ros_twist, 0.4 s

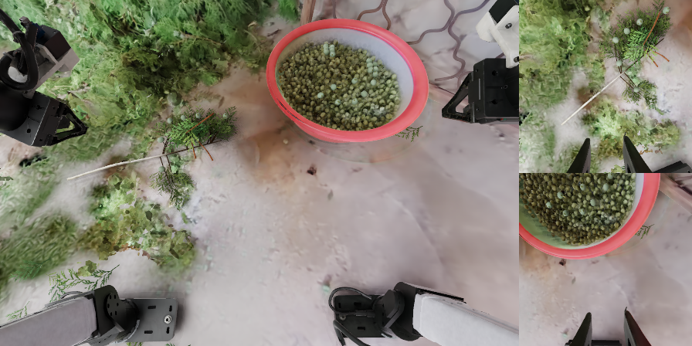R 278 -297 274, 39 1 -92, 1 -100 -1, 28. L 291 290 226, 36 -15 -92, -41 -91 -1, 27. Camera 54 -4 564, 41 -1 -91, -1 -100 1

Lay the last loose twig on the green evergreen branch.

right_twist: {linear: {x: 0.000, y: 0.000, z: 0.000}, angular: {x: 0.00, y: 0.00, z: 0.00}}
right_gripper: {position: 0.028}
left_twist: {linear: {x: -0.010, y: 0.012, z: 0.004}, angular: {x: -0.01, y: -0.03, z: 0.04}}
left_gripper: {position: 0.028}
